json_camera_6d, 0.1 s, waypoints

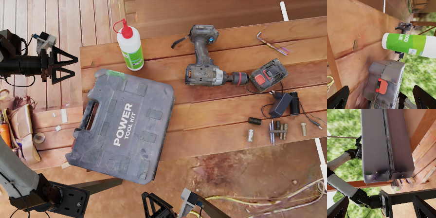R -40 254 660, -59 -72 37, 13 37 92, 95. L -297 -136 745, 88 -4 47, 43 -32 -84, 94. Camera 769, 0 -25 -97
{"right": {"position": [-0.040, 0.254, 0.660], "rotation": [0.795, -0.593, 0.127, 0.127, 0.367, 0.922], "gripper": 0.095}, "left": {"position": [-0.297, -0.136, 0.745], "rotation": [-0.183, -0.948, 0.260, 0.434, -0.315, -0.844], "gripper": 0.094}}

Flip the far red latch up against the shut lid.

{"done": true}
